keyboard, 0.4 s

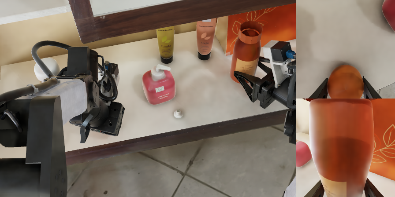R 175 692 547, -66 11 75, 75 1 66, 57. L -148 739 446, 11 94 33, 96 -1 -28, 52. Camera 759, -6 82 56, 100 7 0

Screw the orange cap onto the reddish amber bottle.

R> a42 r7 s32 i1 q7 l1 x40 L> a7 r22 s22 i1 q14 l4 x40
